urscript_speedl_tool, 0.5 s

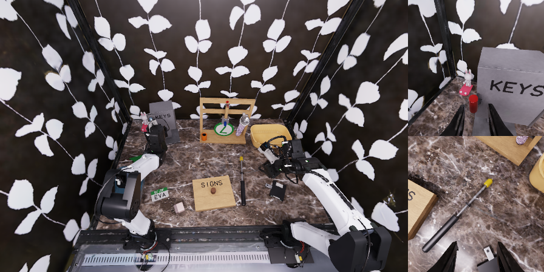R 296 701 405, -33 82 46, 81 0 59, 46. L -255 636 607, -40 15 90, 91 -2 40, 29. Camera 873, 1 77 64, 100 -1 0

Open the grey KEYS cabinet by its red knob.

speedl(in_tool([0.000, 0.000, 0.000, 0.00, 0.00, 0.00]), a=5) # right
rq_move(126) # right
speedl(in_tool([0.000, 0.004, 0.032, 0.00, 0.00, 0.00]), a=5) # left
rq_move(177) # left
